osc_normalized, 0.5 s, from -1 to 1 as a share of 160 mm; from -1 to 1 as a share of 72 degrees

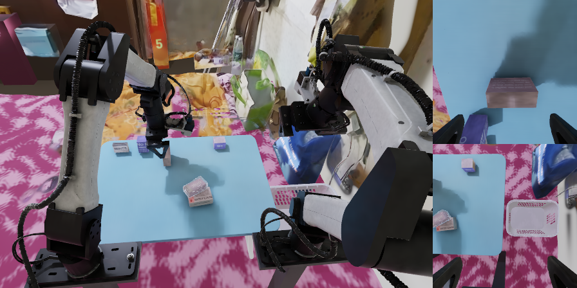R 197 -253 269, 46 3 -89, 3 -100 -2, 92. L 396 101 66, 2 -8 -100, -100 -2 -1, 93. Camera -255 11 649, 74 -10 -67, -10 -99 4

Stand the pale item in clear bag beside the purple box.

[0.003, 0.006, -0.009, 0.003, 0.003, -0.003, -0.97, -0.003, 0.001, 0.000, 0.001, -0.002, -0.002, -0.99]
